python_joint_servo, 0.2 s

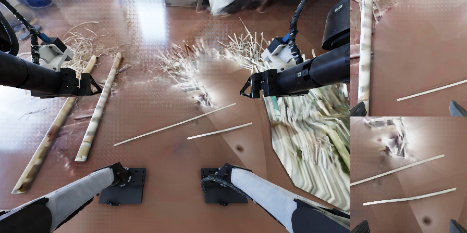R joints -14 77 96 -85 -7 -16, 269 -272 303, 42 3 -91, 7 -100 -1, 86. L joints 17 76 94 -82 7 12, 270 294 300, 44 0 -90, 6 -100 3, 93. Camera 56 -6 557, 43 0 -90, 0 -100 0
right.servo_j([-0.237, 1.347, 1.667, -1.479, -0.127, -0.277])
right.gripper.move(0.086)
left.servo_j([0.303, 1.333, 1.636, -1.433, 0.129, 0.215])
left.gripper.move(0.093)

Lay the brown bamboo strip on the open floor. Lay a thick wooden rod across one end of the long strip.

right.servo_j([-0.192, 1.385, 1.603, -1.461, -0.192, -0.475])
right.gripper.move(0.078)
left.servo_j([0.405, 1.377, 1.543, -1.287, 0.234, 0.309])
left.gripper.move(0.087)
